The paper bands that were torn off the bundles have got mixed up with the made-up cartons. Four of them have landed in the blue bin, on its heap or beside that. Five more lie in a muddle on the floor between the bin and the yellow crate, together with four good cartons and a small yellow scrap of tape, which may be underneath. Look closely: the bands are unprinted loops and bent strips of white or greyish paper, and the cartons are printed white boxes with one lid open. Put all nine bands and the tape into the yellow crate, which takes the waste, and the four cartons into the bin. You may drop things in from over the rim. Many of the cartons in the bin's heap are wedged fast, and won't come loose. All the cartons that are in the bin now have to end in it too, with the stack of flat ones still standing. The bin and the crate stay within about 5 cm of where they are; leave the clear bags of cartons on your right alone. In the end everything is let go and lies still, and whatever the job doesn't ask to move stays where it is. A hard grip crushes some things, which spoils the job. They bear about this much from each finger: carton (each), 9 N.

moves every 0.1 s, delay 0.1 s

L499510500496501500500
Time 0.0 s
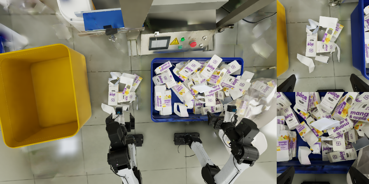C597 R620688199500590544600500500095 L487688198501589545600499500095

L498521500492503499500
L496535499488505499500
L496544499485506499500
L495542499487506499500
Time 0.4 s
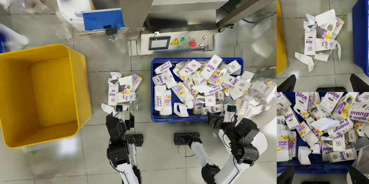C597 R620688199500590544600500500095 L487697198503594535600498497095

L495540499487507499500
L495539499487507499500
L495538499487507499500
L496535498487506500500
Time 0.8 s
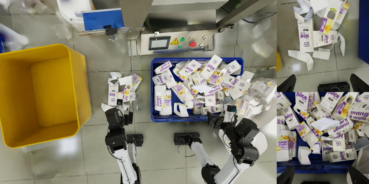C597 R620688199500590544600500500095 L486710198506598520599495491095

L497528497488506500500
L498523496489505500500
L499519496490505500500
L500517495491504499500
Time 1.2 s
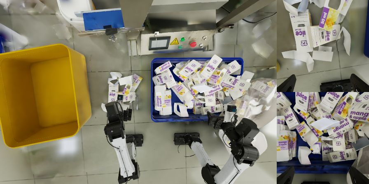C597 R620688199500590544600500500095 L485718198507599510599495488095

L501514494492504499500
L502512494492503499500
L502512493492503499500
L503512493492504499500
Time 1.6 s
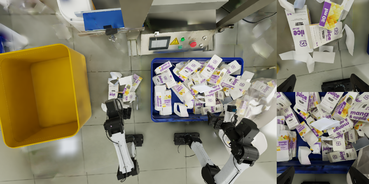C597 R620688199500590544600500500095 L484721199507600506599494486095

L503512493491504499500
L504509493493503499500
L503506492494502499500
L503503492495502499500
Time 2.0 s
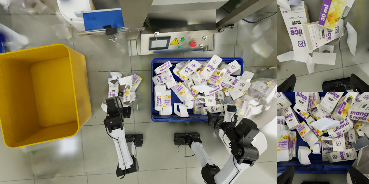C597 R620688199500590544600500500095 L484724199507600502599494485095

L503502492496502499500
L503502492496502499500
L503502492496502499500
L503502492496501499500
L503502493496501499500
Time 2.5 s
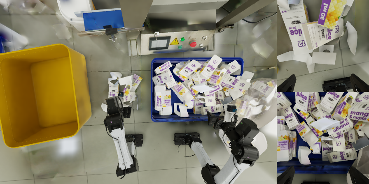C597 R620688199500590544600500500095 L484724198507600501598493483095

L503502495497501499500
L502501497
hold
hold
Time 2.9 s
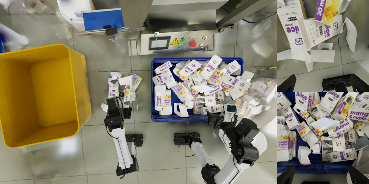C597 R620688199500590544600500500095 L485724197508600498598492483095

hold
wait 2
L500511501
L501523500
L501531501
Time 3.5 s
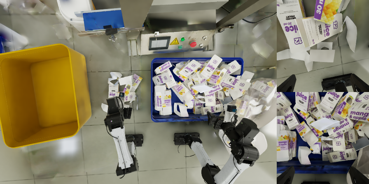C597 R620688199500590544600500500095 L486728195508600495598491483095

L501531506503499501500
L499527511506499502500
L499526513506499502500
L498525513506499502500
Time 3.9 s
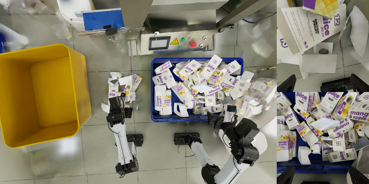C597 R620688199500590544600500500095 L487738193509599493598490482095

L498525513506498502500
L498520512505498501500
L498515511505498501500
L497509512505498501500
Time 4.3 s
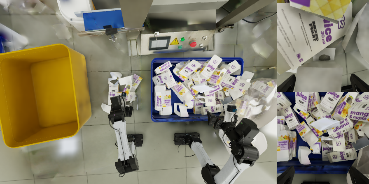C597 R620688199500590544600500500095 L487745194508599494598491481095

L498506510505498501500
L498503508504498501495
L499502507503498501495
L499500506503498501494
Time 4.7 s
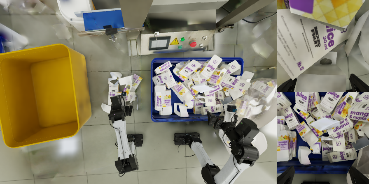C597 R620688199500590544600500500095 L487747195508600496598491481090

L499500506502498501494
L498500505502498500494
L498500505502498500494
L499500504502498500494
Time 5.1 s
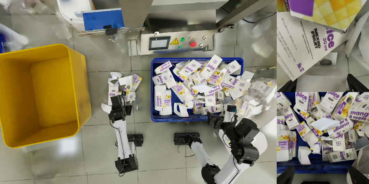C597 R620688199500590544600500500095 L487747195508600496598492481082

L499500503502498500494
L499499502501499500494
L500499501500499500494
L500499500500500500494
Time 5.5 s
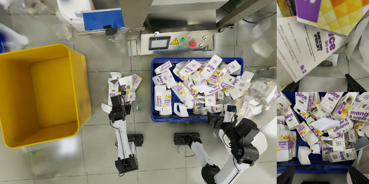C597 R620688199500590544600500500095 L487747196507600498598492483075

L500499500500500500494
L500499500500500500495
L500499500500500500507
L500487499
